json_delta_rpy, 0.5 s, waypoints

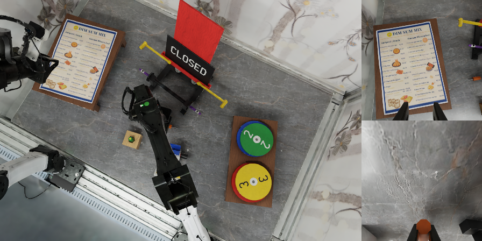R 318 9 36, 11 -22 -97, 98 17 7, 13. L 299 370 294, 58 1 -82, 2 -100 0, 29. Camera 203 -118 1022, 16 9 -98, 46 -89 -1

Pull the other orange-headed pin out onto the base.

{"right": {"position": {"x": -11.5, "y": -14.3, "z": -18.5}, "rotation": {"roll": -5.2, "pitch": 3.4, "yaw": 1.1}, "grip": 0.31}, "left": {"grip": 0.32}}
